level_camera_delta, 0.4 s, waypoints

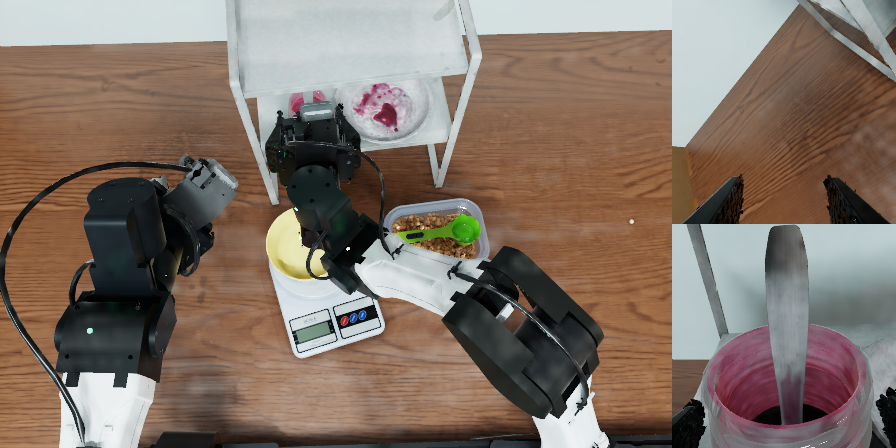R -59 699 430, -11 8 99, 99 2 11, 74. L -216 630 284, -8 58 81, 64 65 -40, 35. Camera 911, -3 93 36, 100 3 0

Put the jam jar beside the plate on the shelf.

R510504442499500498501 L500500500500500500501
